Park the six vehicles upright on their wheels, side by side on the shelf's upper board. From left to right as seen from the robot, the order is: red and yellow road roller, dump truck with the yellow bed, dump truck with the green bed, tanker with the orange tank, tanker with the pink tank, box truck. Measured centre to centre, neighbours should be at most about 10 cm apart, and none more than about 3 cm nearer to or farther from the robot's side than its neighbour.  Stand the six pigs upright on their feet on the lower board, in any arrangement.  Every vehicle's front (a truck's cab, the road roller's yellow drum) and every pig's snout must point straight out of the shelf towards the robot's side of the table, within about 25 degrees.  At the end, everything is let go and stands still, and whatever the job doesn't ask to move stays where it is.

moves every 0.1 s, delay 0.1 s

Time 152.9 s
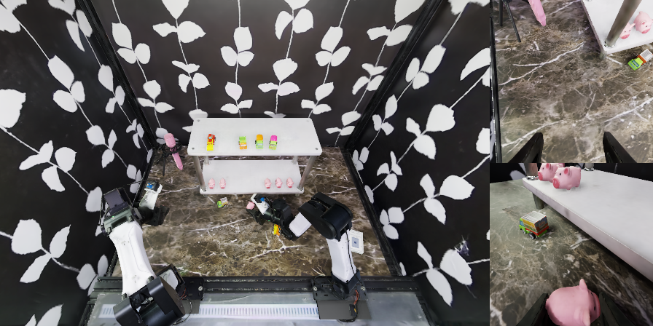C551 R510723363424536554558500582048 L422683340514577562597500477057

R501501499499500500495
R501501499499500500495
R501501499499500500495
R501501500500500500495
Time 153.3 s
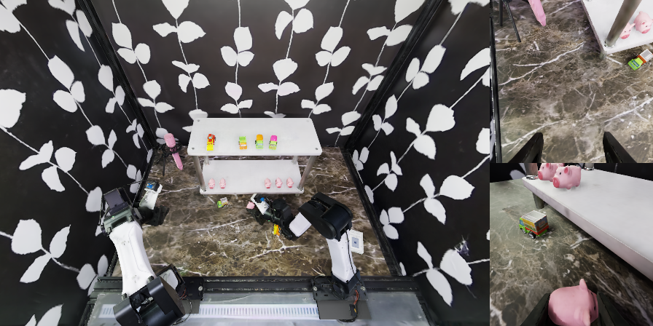C551 R510723363424536554558500582044 L422683340514577562597500477057

R501501500500500500495
R505496503497511498508
R509492506494521496500
R510489506494537495500
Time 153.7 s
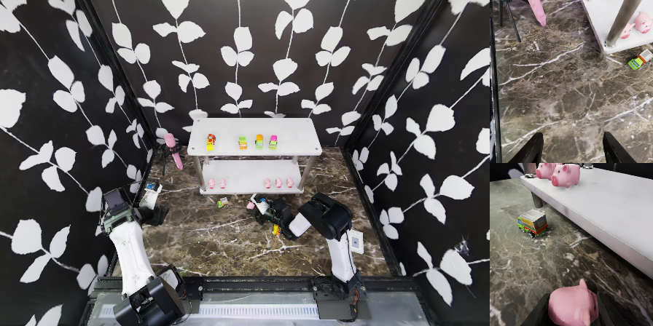C551 R510723363426538555560501580044 L422683340514577562597500477057

R510487506495549495500
R510493501496555494500
R513497499497558493500
R517492499502559497500
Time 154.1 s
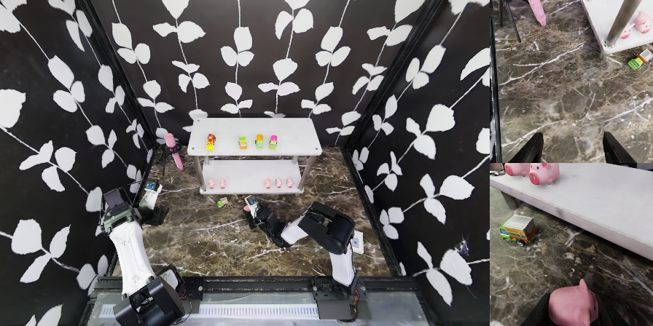C551 R506722359452547575584499554044 L422683340514577562597500477057

R521489497507559499500
R521497496511552500500
R520505494513545499500
R515512499511531500500
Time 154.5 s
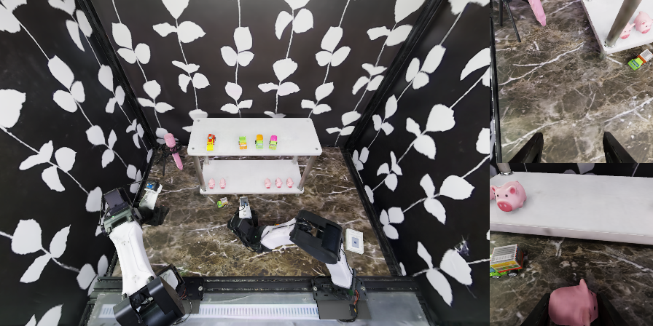C551 R502717358487544589599501515044 L422683340514577562597500477057

R507514505509520502500
R505510507505510501500
R503506506502504499500
R503501504
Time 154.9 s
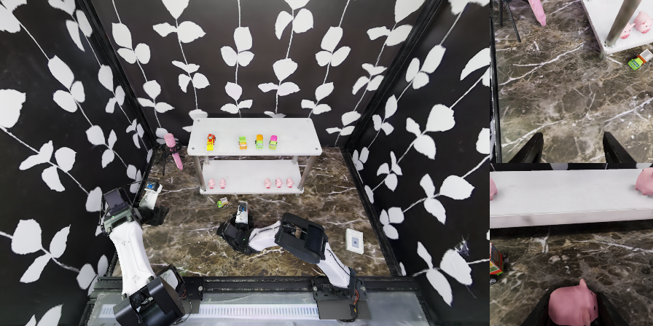C551 R503723357506538592600501493044 L422683340514577562597500477057

R502501504
R502501503
R502501503
R502501503
R502501503
R502501503
R502501502
R502500502
R502500501
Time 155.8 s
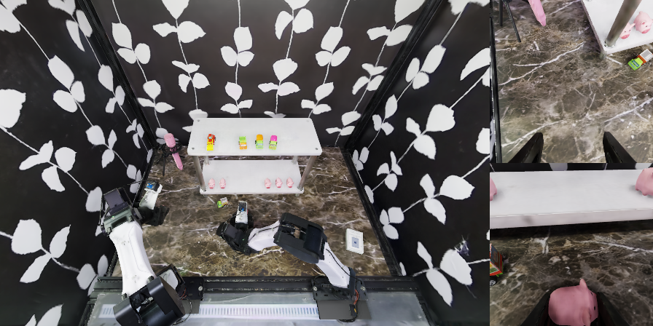C551 R503724358507537593600501492044 L422683340514577562597500477057

R502500501
R502500501
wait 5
R500500499500500500537
R500500499500500500537
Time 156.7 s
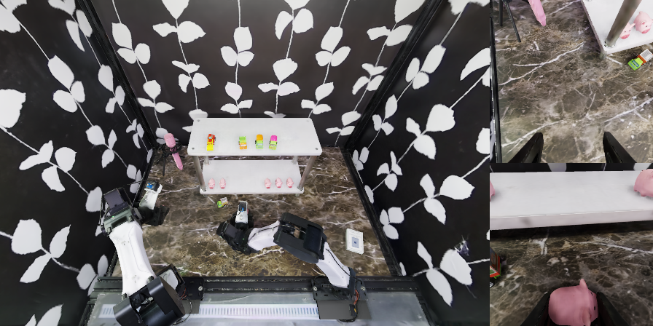C551 R503724358508537593600500492051 L422683340514577562597500477057

R500499499500500500521
R500498499
R504488488501502499500
R508477477501503498500
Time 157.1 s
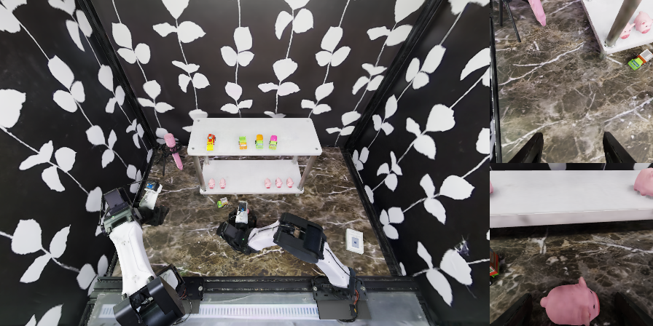C551 R504724358508537592600499492080 L422683340514577562597500477057

R491463473498489501500
R470449471496473505500
R470446475493459505500
R473449479491450504500
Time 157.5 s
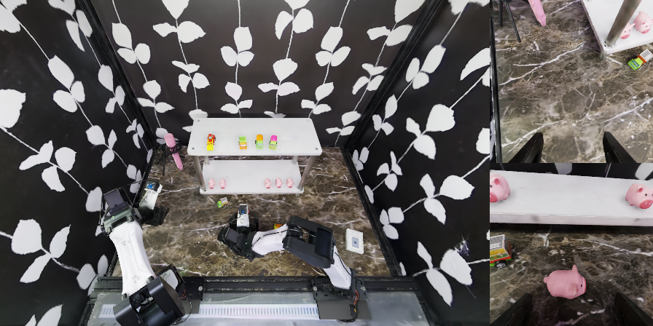C551 R504717351500540592600495502080 L422683340514577562597500477057

R481460479489445500500
R483466481489443499500
R485475484490442498488
R487483483490441497488
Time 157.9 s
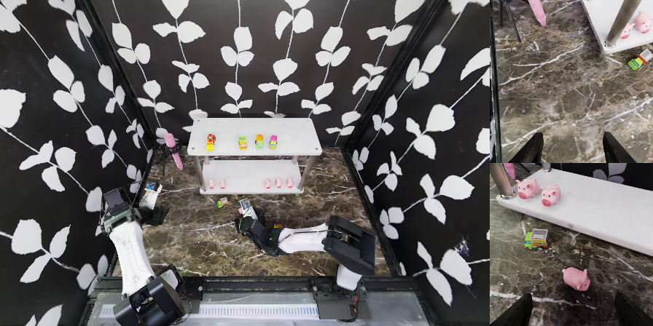C551 R504706348463552577589496545077 L422683340514577562597500477057

R489491485492441497485
R491495485493441498491
R496497485494441500487
R497493485496440503491
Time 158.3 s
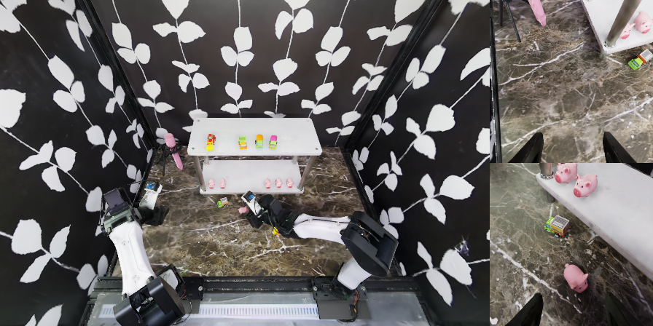C551 R507707351439563548560498580059 L422683340514577562597500477057

R499494487498445504491
R502499486498450504495
R499501489498460504500
R496501494499469505500
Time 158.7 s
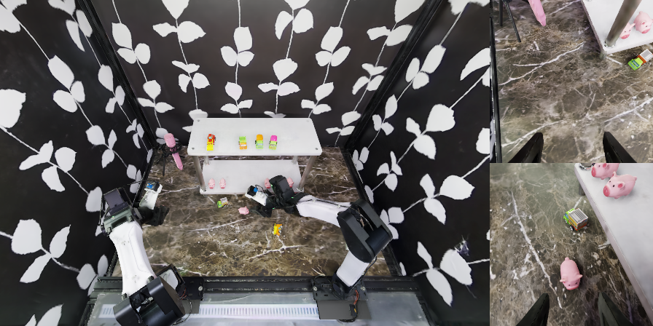C551 R511707355427565520526500596048 L422683340514577562597500477057

R491500495500482505500
R489498496500493505500
R490494494500496506500
R491491495500497506500
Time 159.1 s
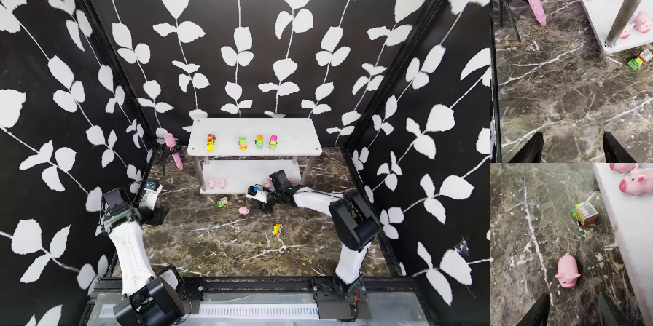C551 R511711357426566506509500600048 L422683340514577562597500477057

R492492495500497506500
R492493494499497506500
R493493494499497505500
R493493493498497505500
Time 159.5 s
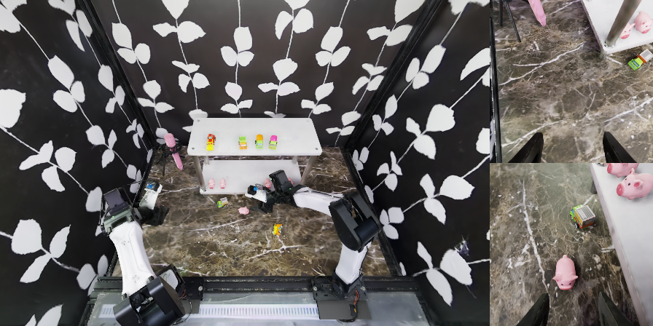C551 R511710358425566507509499600048 L422683340514577562597500477057

R494494492498497505500
R494495493498497504500
R496496495499498503500
R497496497
